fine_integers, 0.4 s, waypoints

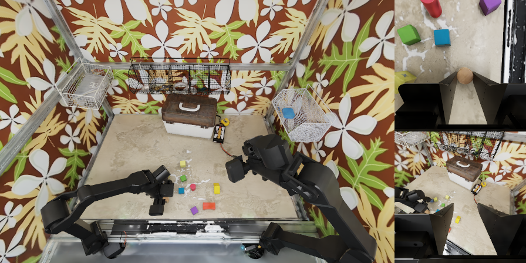R 217 -210 387, 70 34 -63, 43 -90 -1, 47. L 182 100 28, -1 -29 -96, -100 1 1, 27. Camera -76 -59 881, 63 0 -78, 0 -100 0
21734,-21047,38741,-26087,-5886,-12372,4688,18221,9998,2824,20554,-20658,2966,2688

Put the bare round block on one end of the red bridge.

21763,-21113,38759,-26110,-5828,-12440,4656,18221,9998,8824,20541,-20542,3143,2050
